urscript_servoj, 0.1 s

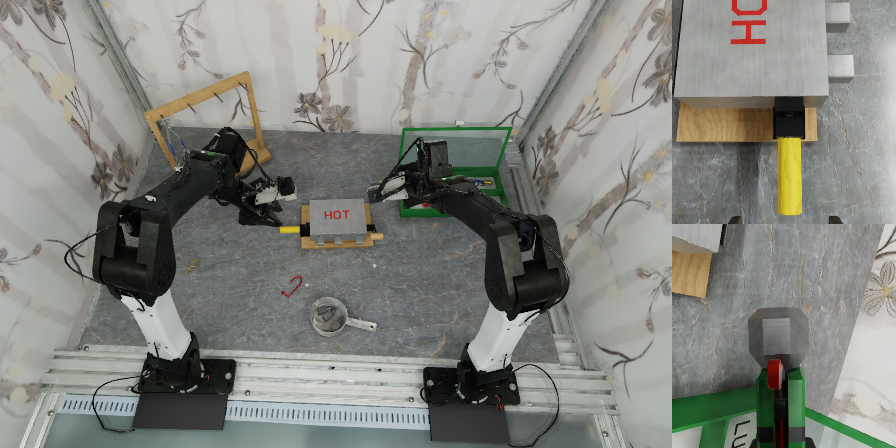R joints 15 104 70 -11 -10 -95, 466 -153 124, 62 34 -70, 65 27 71, 17. L joints -11 104 79 -51 37 71, 351 141 121, 5 -61 -79, -100 -7 -1, 38. Camera -149 -6 903, 53 0 -85, 3 -100 1
servoj([0.2565, 1.8127, 1.2278, -0.1950, -0.1709, -1.6658]) # right
rq_move(210) # right
servoj([-0.1959, 1.8095, 1.3742, -0.8924, 0.6402, 1.2330]) # left
rq_move(153) # left

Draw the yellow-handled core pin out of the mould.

servoj([0.1738, 1.9001, 1.3258, -0.2369, -0.2081, -1.6528]) # right
rq_move(255) # right
servoj([-0.1898, 1.8192, 1.3674, -0.9018, 0.5973, 1.2296]) # left
rq_move(151) # left
